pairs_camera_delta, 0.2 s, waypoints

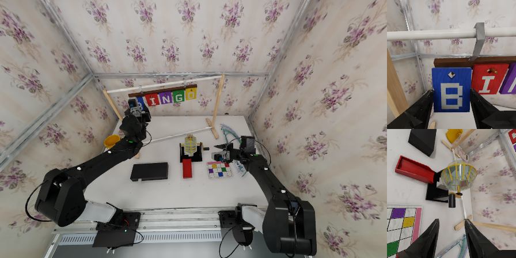R 129 123 715, -73 -5 68, -4 -99 -11, 46. L -292 -118 663, -27 -81 52, 96 -19 20, 63. Camera 791, 1 -64 -77

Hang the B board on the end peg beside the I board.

R: position x=+0 y=+0 z=+0 grip=-1 | L: position x=+0 y=-3 z=+1 rotation rx=+0.5 ry=+0.3 rz=-0.4 grip=-11
